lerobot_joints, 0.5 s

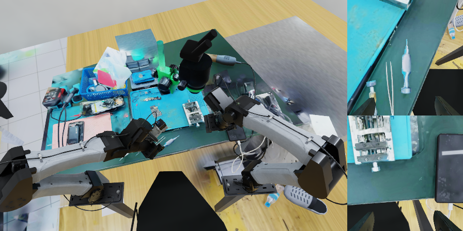R joints 36 67 53 -58 11 30, 215 -190 129, 36 3 -93, 9 -100 0, 70. L joints -58 65 34 -20 -3 -3, 170 57 90, 38 -51 -77, -81 -59 -1, 68. Camera -180 -2 837, 54 -2 -84, -6 -100 -1
{"right_j1.pos": 36.4, "right_j2.pos": 67.3, "right_j3.pos": 53.4, "right_j4.pos": -58.0, "right_j5.pos": 10.9, "right_j6.pos": 29.7, "right_grip.pos": 76, "left_j1.pos": -57.5, "left_j2.pos": 65.2, "left_j3.pos": 34.3, "left_j4.pos": -19.8, "left_j5.pos": -2.6, "left_j6.pos": -2.6, "left_grip.pos": 74}

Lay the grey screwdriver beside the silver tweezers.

{"right_j1.pos": 36.4, "right_j2.pos": 67.3, "right_j3.pos": 53.4, "right_j4.pos": -58.0, "right_j5.pos": 10.9, "right_j6.pos": 29.7, "right_grip.pos": 76, "left_j1.pos": -50.7, "left_j2.pos": 63.6, "left_j3.pos": 50.0, "left_j4.pos": -44.5, "left_j5.pos": 1.9, "left_j6.pos": 2.9, "left_grip.pos": 76}
